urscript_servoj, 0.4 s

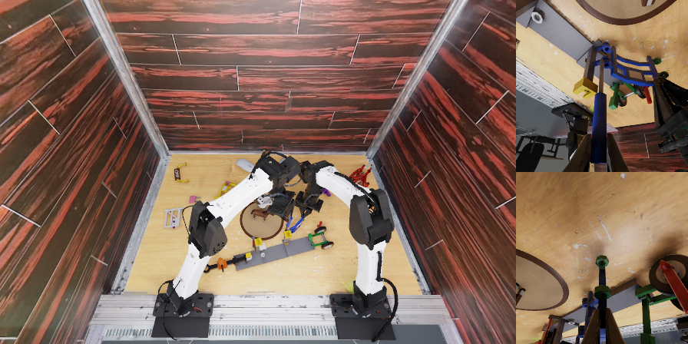R joints 23 118 94 -75 -11 50, 315 -141 87, -22 12 -97, -48 -88 0, 7. L joints -47 124 127 -86 24 -108, 249 -56 194, -23 -35 -91, 86 -50 -2, 13. Camera -114 51 911, 62 0 -78, 0 -100 0
servoj([0.3962, 2.0590, 1.6436, -1.3137, -0.1974, 0.8724]) # right
rq_move(235) # right
servoj([-0.8142, 2.1655, 2.2102, -1.4947, 0.4184, -1.8917]) # left
rq_move(220) # left

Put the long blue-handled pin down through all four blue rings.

rq_move(255) # right
servoj([-0.8147, 2.1566, 2.1594, -1.4435, 0.4242, -1.8929]) # left
rq_move(255) # left
